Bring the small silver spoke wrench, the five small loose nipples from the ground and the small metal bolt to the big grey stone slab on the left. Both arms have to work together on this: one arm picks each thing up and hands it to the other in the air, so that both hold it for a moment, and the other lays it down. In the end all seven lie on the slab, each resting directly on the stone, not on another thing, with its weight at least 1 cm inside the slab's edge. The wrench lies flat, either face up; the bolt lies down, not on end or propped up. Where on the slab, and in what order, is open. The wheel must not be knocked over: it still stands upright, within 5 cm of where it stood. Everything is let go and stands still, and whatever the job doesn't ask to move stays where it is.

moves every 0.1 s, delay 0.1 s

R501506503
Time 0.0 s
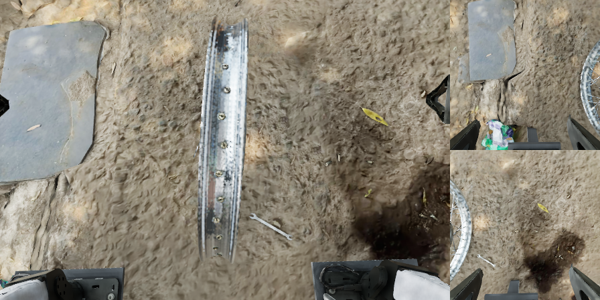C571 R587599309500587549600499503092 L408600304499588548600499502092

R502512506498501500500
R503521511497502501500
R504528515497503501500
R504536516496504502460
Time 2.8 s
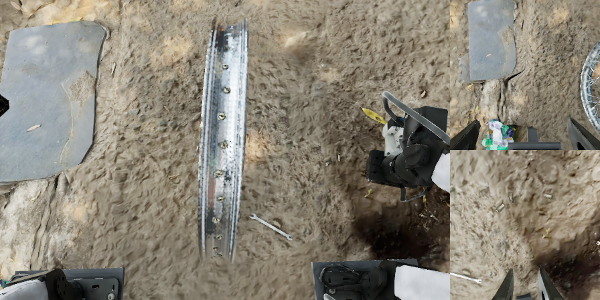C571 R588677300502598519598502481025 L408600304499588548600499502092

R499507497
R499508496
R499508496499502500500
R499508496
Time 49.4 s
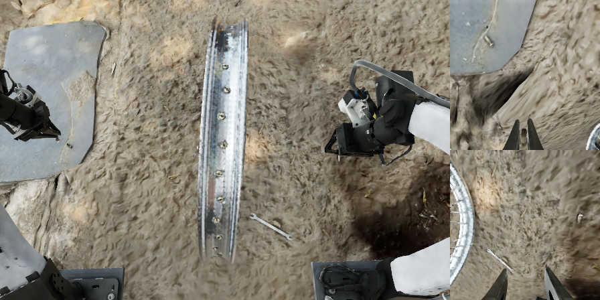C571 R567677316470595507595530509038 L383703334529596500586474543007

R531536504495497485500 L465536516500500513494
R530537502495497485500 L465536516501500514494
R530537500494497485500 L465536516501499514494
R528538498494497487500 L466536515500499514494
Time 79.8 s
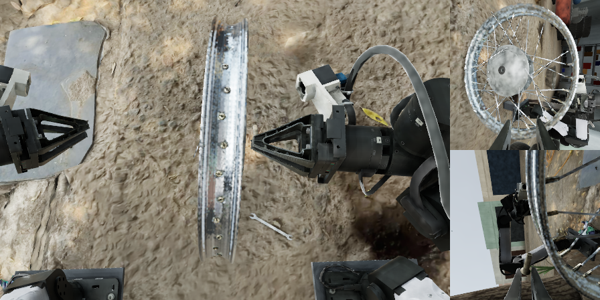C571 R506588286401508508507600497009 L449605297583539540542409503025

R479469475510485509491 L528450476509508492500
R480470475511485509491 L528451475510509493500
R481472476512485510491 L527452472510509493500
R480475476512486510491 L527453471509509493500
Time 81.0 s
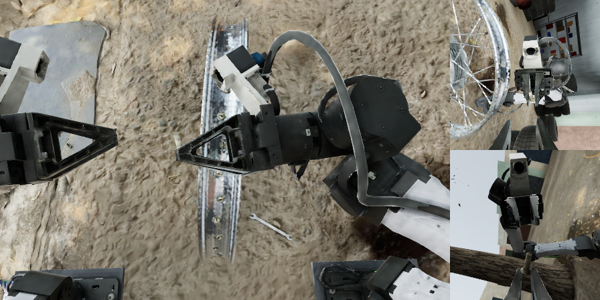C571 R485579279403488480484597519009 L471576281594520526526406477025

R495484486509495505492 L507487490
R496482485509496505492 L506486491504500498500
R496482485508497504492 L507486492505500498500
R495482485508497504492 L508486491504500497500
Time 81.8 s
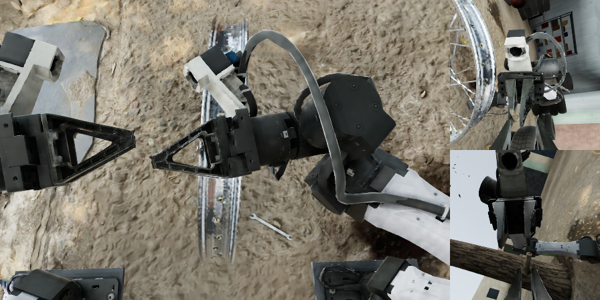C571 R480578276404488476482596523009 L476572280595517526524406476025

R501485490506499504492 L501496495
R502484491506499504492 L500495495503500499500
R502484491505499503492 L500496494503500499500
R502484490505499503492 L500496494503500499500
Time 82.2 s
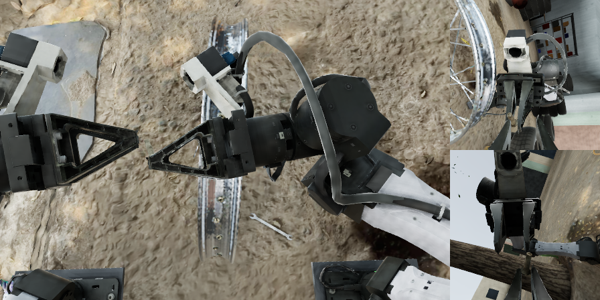C571 R479577276404488477482595524009 L477572280595517527524406476025

R502485490505498503492 L500497494
R503487491505499503492 L500499496
R504490494503499502492
R504492495502499502492 L500502500
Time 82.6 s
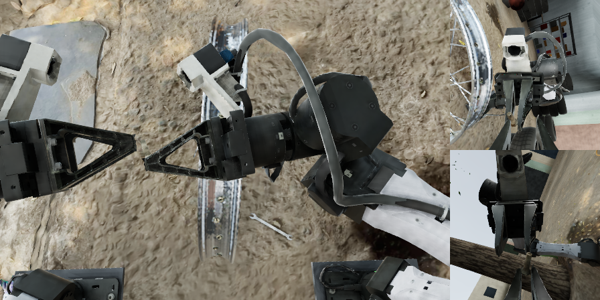C571 R479575275404487476480594527009 L477571279595516527523406474025

R503493496
R502496497
R501498498
R501499498
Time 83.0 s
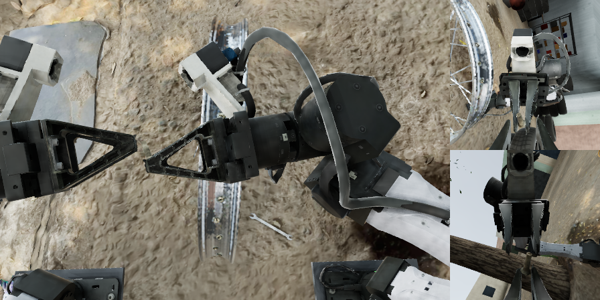C571 R480574275404486475479594527009 L477571279595516527523406474025

hold
hold
hold
hold
hold
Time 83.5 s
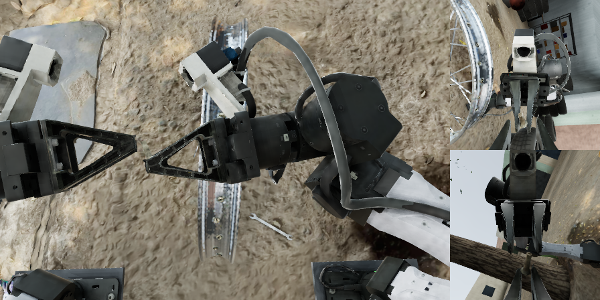C571 R480574274404486475479594528009 L477571279595516527523406474025

L503501501
L506502502
L508503503
L508504504
L508505506499500500500
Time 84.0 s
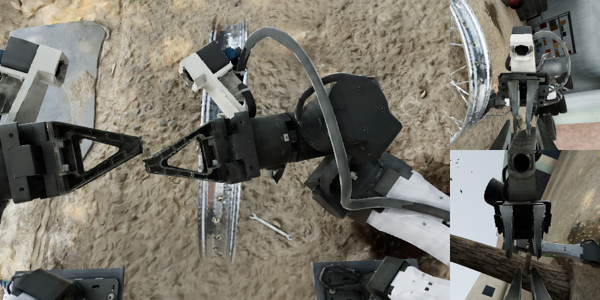C571 R480574274404486475479594528009 L479571278595515526522406472025

L506505506
L504504505
L502503503
L502502503
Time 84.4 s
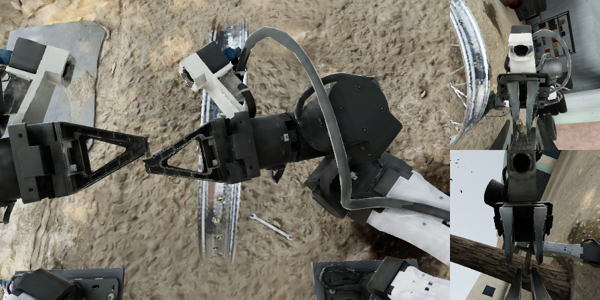C571 R480574274404486475479594528009 L480571279595514526522406472025

L502502503
L502502503
L501501502
L501501502
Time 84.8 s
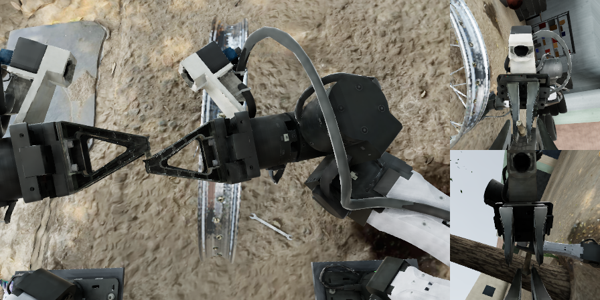C571 R480574274404486475479594528009 L480572279595515526522406472025

hold
hold
hold
hold
L500499499500500500475
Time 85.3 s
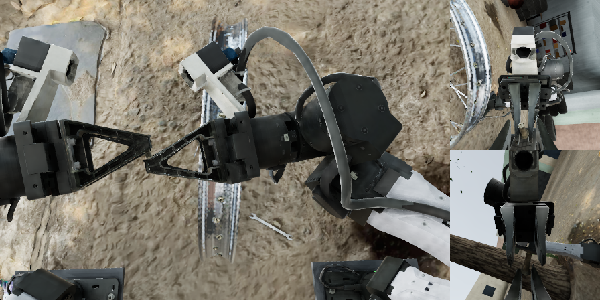C571 R480573274404486475479594528009 L480572279595515527522406473016

L500499500500500500475
L500499500500500500492
L500499499501500500493
L500499499501500500493
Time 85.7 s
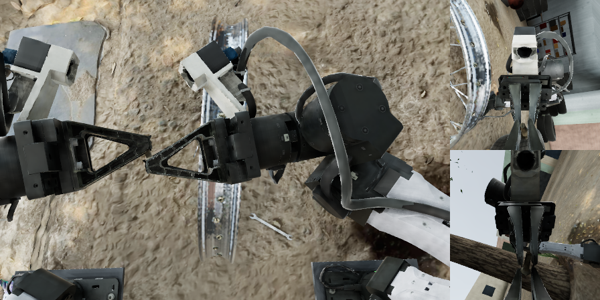C571 R480573274404485475478594528013 L480572279595515526522406473007

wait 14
R500502501500500500531
R500502501500500500531
R500502501500500500520
R500501501
hold
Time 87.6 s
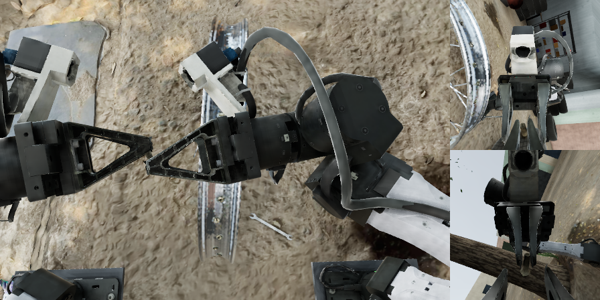C571 R480574274404486475479594528038 L480572279595515526522407472007

hold
R506502503 L493502501
R512503504501501499500 L487503502498499501494
R522506506502502497500 L481512504496499503494
R532506507504504496500 L478518504496499504494
R538509506506505496500 L478520505497499504494
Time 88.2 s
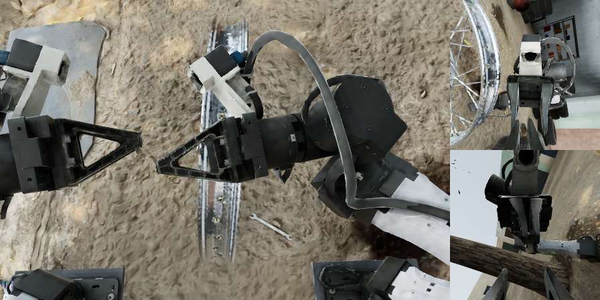C571 R486577276403490478484595526038 L474577283593521531528406480007

R540513505509505495500 L479525506496500504494
R538517504510506493500 L481530508494499504494
R537520504511506493500 L481532509494499504494
R535520502512506494500 L482533510493499503494
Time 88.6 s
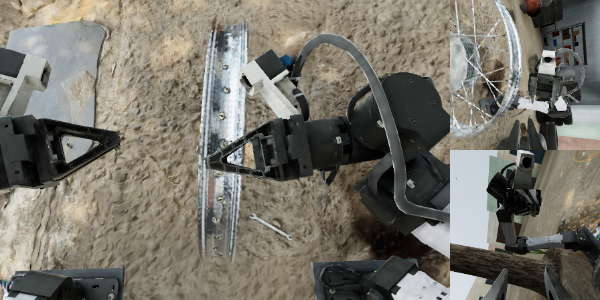C571 R499584278401501485497596529038 L466586286590528534534407488007

R534522503513506494500 L482534510493498503494
R532524503512506493500 L482533509493498503494
R532525504512507493500 L482534510492498502494
R530526504513507493500 L482532509493498502494
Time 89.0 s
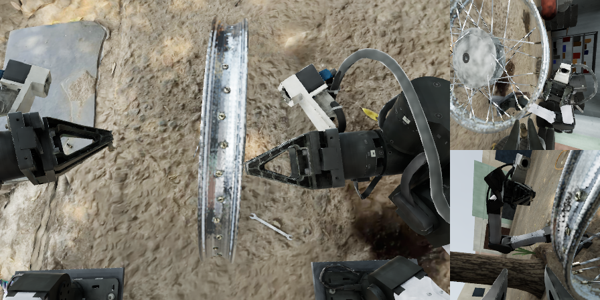C571 R510594279401512495510595531038 L459598291586536536538408501007

R530526504513507493500 L482533509492497502494
R529527506512507493500 L482533508492497502494
R528528507511507492500 L481533508491497502494
R528528507509507492500 L480534509491497502494
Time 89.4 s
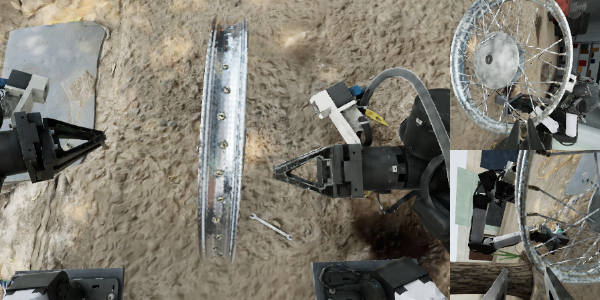C571 R520604281403523505523592532038 L453608295583543536541410513007

R527528508509507491500 L479534509491496503494
R528528509509507491500 L479534509491496503494
R528529510508507490500 L478534508490497504494
R529529511508508489500 L478535508489497504494
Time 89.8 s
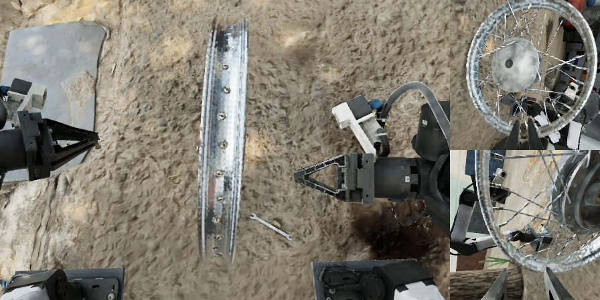C571 R530614282406532515535589529038 L446619298579550535543414526007

R529530512507508488500 L478535509490498504494
R530531511506507488500 L477534509491498504494
R531532510504507487500 L477534509490498505494
R532533509503506487500 L477532508490499505494
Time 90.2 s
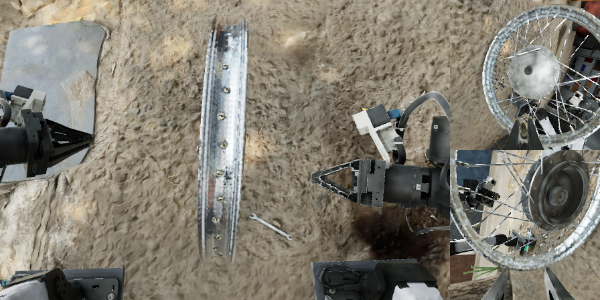C571 R539623285413542524547585524038 L438631302576558530547420537007

R533532508503505487500 L477531509491499505494
R534531507503504486500 L476529511492499506494
R534530505502503486500 L475526513493500506494
R535530502502501486500 L474526513493500506494
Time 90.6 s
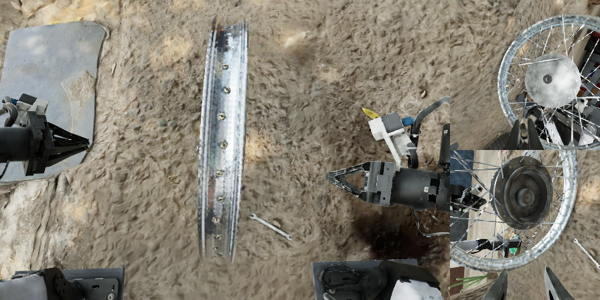C571 R548632287419552529558580517038 L432641305573564524550426545007

R536530501501500486500 L474527513493500506494
R537529499501498486500 L475528512493501507494
R537528498502497486500 L475528512493501507494
R537527497502495486500 L474529512494501507494
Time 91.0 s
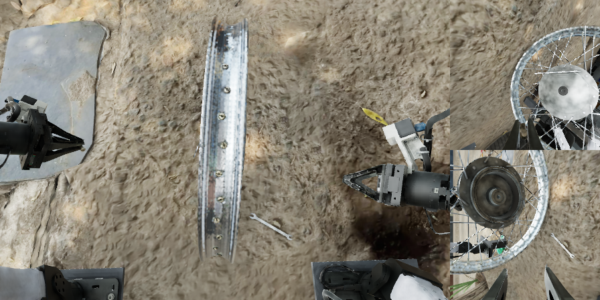C571 R562642288428563529568572512038 L424653308568571516556435552007

R537526496502493486500 L473530512494500507494
R537526495502492486500 L473530513494501507494
R539525496503491486500 L473530513494501507494
R540523497504489486500 L473531512494501507494
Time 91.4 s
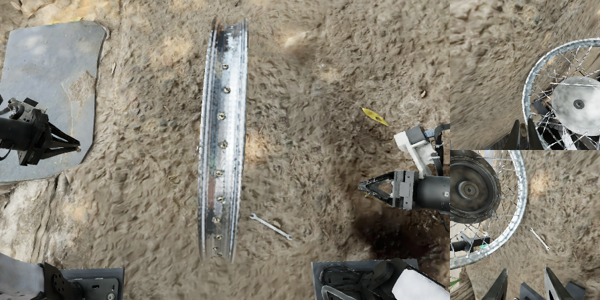C571 R572651286434571525575565514038 L417663312563577509561444556007

R541522499505488485500 L473531511494500508494
R543520501506487484500 L473531511495500508494
R544519503506486483500 L473531511495500508494
R545520502505486484500 L472532511494500508494
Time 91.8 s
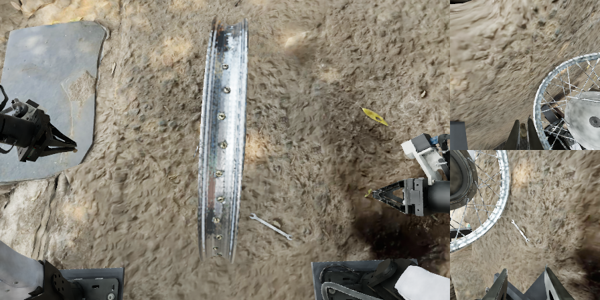C571 R584659285441578521581554523038 L410674315557582503565452558007

R545520501505486484500 L472533511494500508494
R545520500504486485500 L472533511495500508494
R545520500504486485500 L471533510495499508494
R545521500503486485500 L471532510495499509494
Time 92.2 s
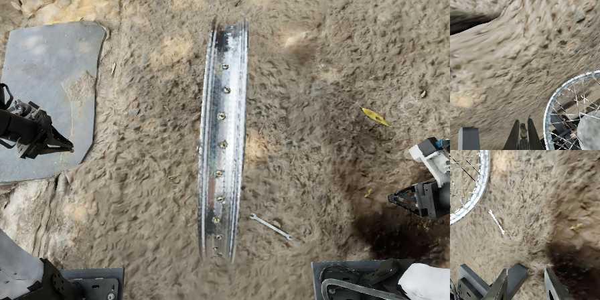C571 R596667285450585517584542534038 L402685318550586498570461560007

R545521499502486485500 L471532510495498509494
R545520498501486485500 L471532510495498509494
R546520498501486485500 L470532510494497509494
R546521498500487486500 L470533510494496510494
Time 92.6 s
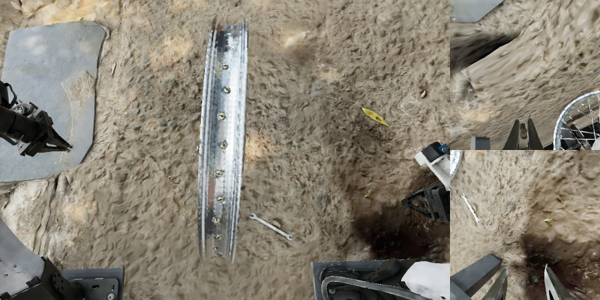C571 R606674285460590514585531543038 L396694321543590495573468560007

R545521497500487486500 L470533510495495510494
R545521496499487486500 L470532509495494511494
R545521495498487487500 L470532509495494510494
R545522495498487487500 L469532509495493511494
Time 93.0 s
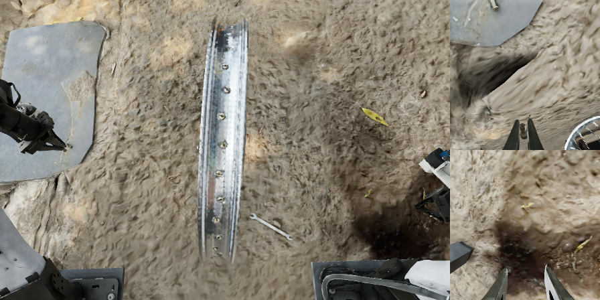C571 R620683284472595510582519554038 L387705326533594492575479563007

R545523495497487487500 L469533509496493511494
R543523494497488487500 L469533508496492511494
R543524493496488488500 L470533508496492511494
R541525491495489489500 L470534508497492511494
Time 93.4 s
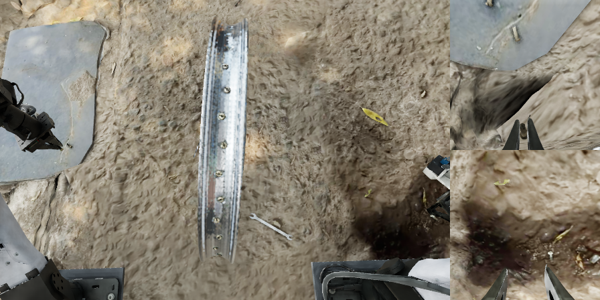C571 R630690283482598507578510561038 L380714330524597492575487565007

R541527491495489489500 L471534508497492511494
R537530490495490490500 L472535506497491510494
R533530490495491491500 L474534505498491509494
R523522491495494494500 L480525502498493507494
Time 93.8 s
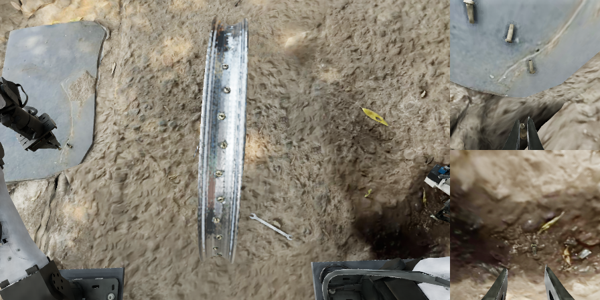C571 R641701281493600502573504568038 L372726334514599493572495569007

R518520493496495496500 L484523500498493505494
R516519495497496496500 L486521501499494505494
R515520496498497497500 L487521501499494504494
R512518495497498498500 L489520497498494503494
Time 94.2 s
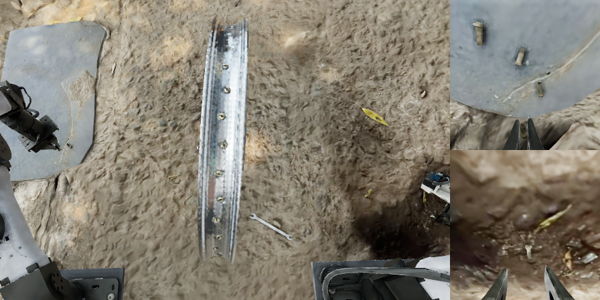C571 R643707280496600500571503571038 L369732335509599493571498570007

R510513495 L491516497498495503494
R510510497 L492513497499495502494
R511509498 L493512498499496502494
R510511498 L494512498499496502494
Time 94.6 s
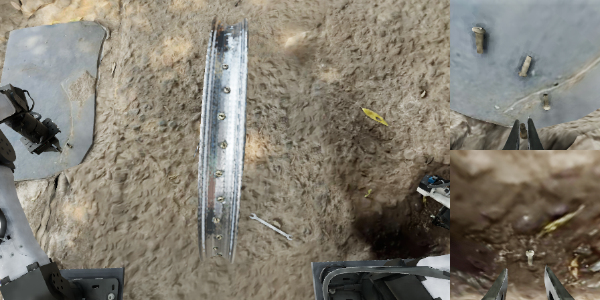C571 R643710280496600499570503571038 L368735335508599493571500571007

R509511497 L494513497499496501494
R509511497 L495514497499496501494
R509510497 L495512497499496501494
R508507498 L495509497499496501494
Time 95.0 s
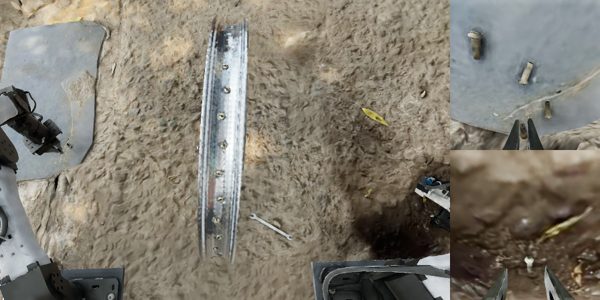C571 R643713280496600499570503571038 L368738335508599492570500571007

R508504498 L495507497499496501494
R509503498 L494505498500496501494
R509503498 L495505498500496501494
R509503498 L496505496499496500494
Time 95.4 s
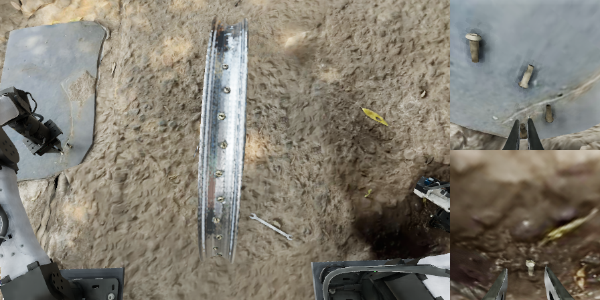C571 R643713280496600499570503571038 L368738335507600493570500571007

R509503498 L496505495498496500494
R507502498 L497505496499496500494
R504501499 L498503497
L500501497
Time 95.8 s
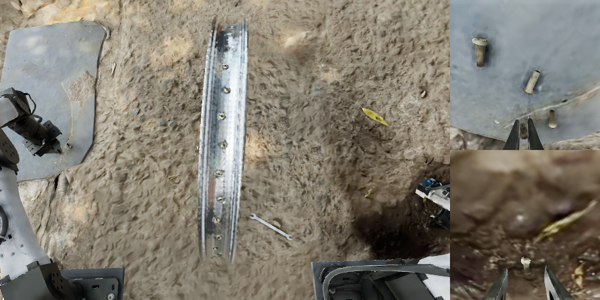C571 R645714279497600498570503571038 L367739335507600493568500573007

L501501498
L501501498
L501501498
L501501498
L501501498
L501501498
L501501498
L501501498
L501501498
R501499499 L501504498
R503499499 L501507497
R503499499 L501507498
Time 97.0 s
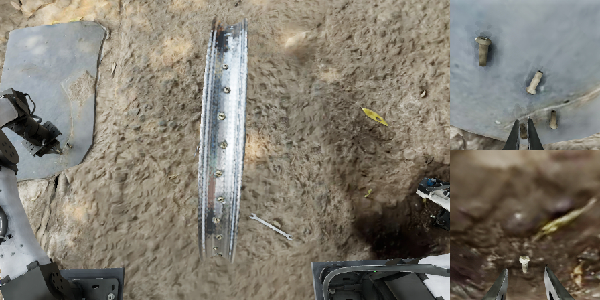C571 R646714279498600498570503571038 L367740334507599493567501574007

L500505499
L499502501500501501520
L498500503501501501520
L498500503501501501514
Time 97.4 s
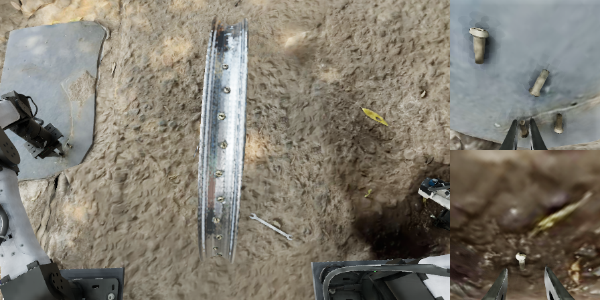C571 R647714279498600499570502571038 L367741333507599491567501574025

L498500503
L499500503
L499500503
L499499502
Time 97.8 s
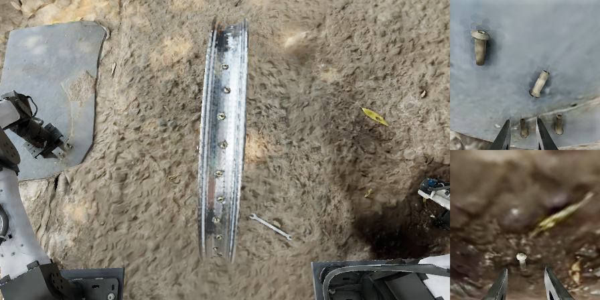C571 R647714279498600498570503571038 L367741333507599492567501574025

L499499502
R499503500500500500489 L498494504
R499506500500500500489 L498490505
R499507500500500500494 L497482506
R500506500 L496475508
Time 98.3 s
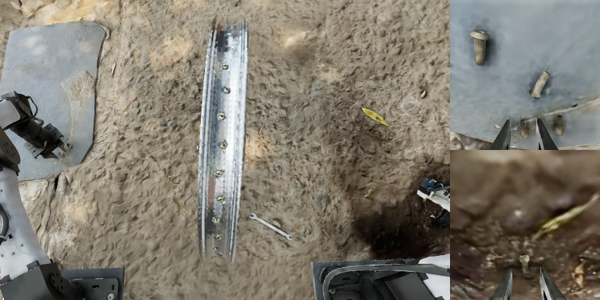C571 R646715278496600498570504571028 L367741333507599491568502574025

R502503501 L496467509
R502503502 L495460512503501500500
R502503502501500499472 L499447512504502499500
R502503502501500499472 L504438511505503496500
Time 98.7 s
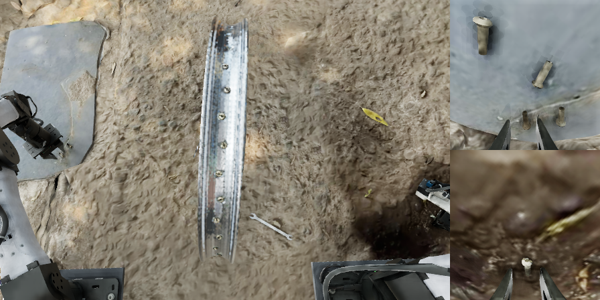C571 R646715279497600498570504571007 L368735332509599489568502573025

R500502501501500500492 L505447509505503496500
R500502500500500500494 L511450507506503494500
R500502500500500500494 L519451500505504491500
R500502500501500500494 L520455499504504491500
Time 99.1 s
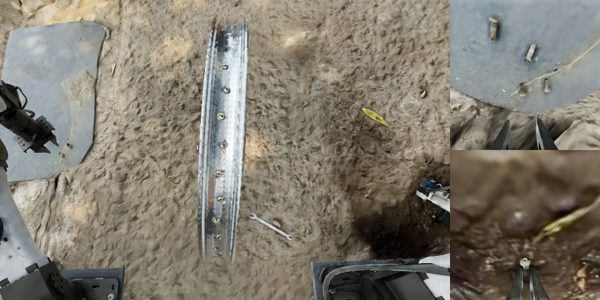C571 R646715279497600498570504571007 L370726331513599490570498571025

R497492501501501501494 L523449501507505490500
R494482502501501502494 L528445501508506488500
R483466506503504506494 L534440498509506486500
R475450512505507508494 L535438499510506486500
